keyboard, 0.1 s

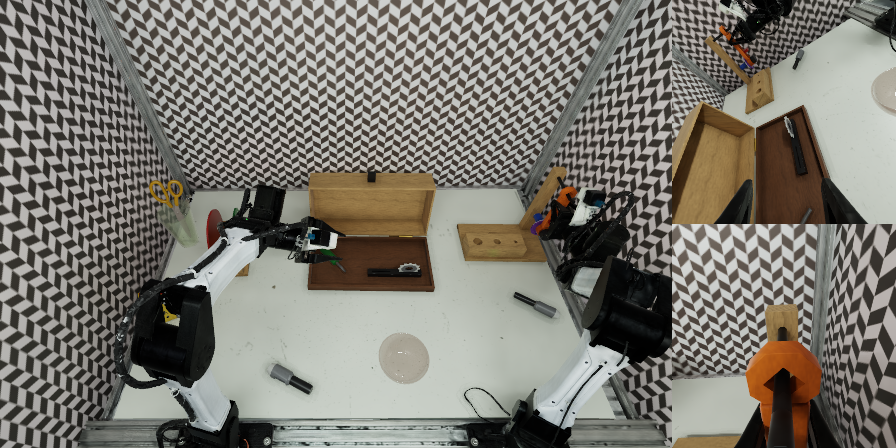R 562 683 614, 4 3 100, 100 1 -4, 26. L -6 662 474, 92 38 5, -15 49 -86, 50. Camera 879, -1 77 63, 100 2 0

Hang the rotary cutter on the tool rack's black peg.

R> x26
